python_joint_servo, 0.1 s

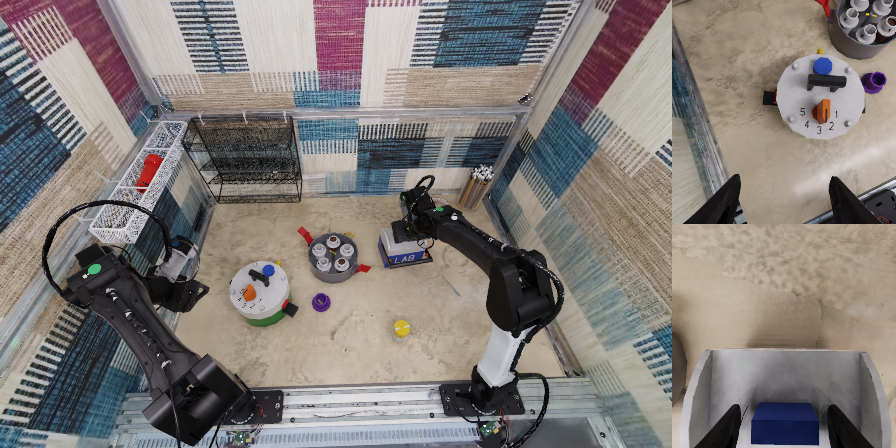R joints 19 107 86 -38 5 9, 454 -168 125, 51 8 -86, 15 -99 0, 61. L joints 46 71 82 -88 34 67, 217 396 262, 52 -24 -82, -42 -91 0, 65. Camera -113 60 882, 63 -1 -78, -3 -100 -1
right.servo_j([0.332, 1.863, 1.504, -0.659, 0.095, 0.153])
right.gripper.move(0.061)
left.servo_j([0.811, 1.247, 1.440, -1.534, 0.586, 1.177])
left.gripper.move(0.065)

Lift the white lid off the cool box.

right.servo_j([0.330, 1.872, 1.502, -0.662, 0.094, 0.152])
right.gripper.move(0.062)
left.gripper.move(0.066)
